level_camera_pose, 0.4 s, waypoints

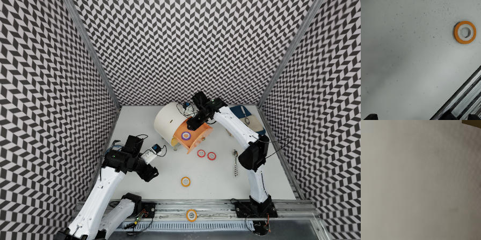R 61 680 514, -35 90 25, 68 6 73, 63. L -148 703 264, 36 91 19, 69 -12 -71, 74. Camera 882, -1 78 63, 100 1 0
R515670378465590525568506573063 L463676316536591519569488429074

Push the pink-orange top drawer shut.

R515667377465590525568507573062 L473681306530595511546496411074
